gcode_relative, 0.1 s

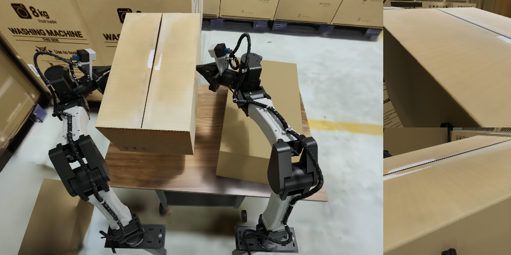R 480 9 360, 46 89 -2, 89 -46 -1, 0. L 489 310 352, 73 -68 0, -68 -73 3, 0. Camera -117 5 891, 55 3 -83, 3 -100 -2

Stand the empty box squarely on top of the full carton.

T1 G91 G1 X-0.5 Y-2.4 Z4.6 A0.0 B0.3 C0.2 S0.0
T2 G91 G1 X-1.3 Y-3.0 Z6.2 A0.1 B-0.3 C-0.3 S0.0
